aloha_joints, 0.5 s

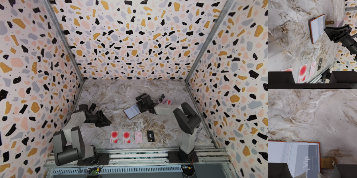R joints 36 110 63 2 1 1, 374 -37 21, 58 40 -71, 56 -83 -1, 24. L joints 16 78 41 -48 56 -8, 201 209 114, 27 -79 -56, 20 -52 83, 22. Camera -133 61 883, 66 -4 -75, -3 -100 3
[0.271, 1.361, 0.720, -0.837, 0.981, -0.131, 0.30, 0.626, 1.927, 1.092, 0.036, 0.015, 0.023, 0.33]

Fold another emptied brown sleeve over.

[0.271, 1.361, 0.720, -0.837, 0.981, -0.131, 0.30, 0.640, 1.936, 1.114, -0.040, 0.029, 0.041, 0.21]
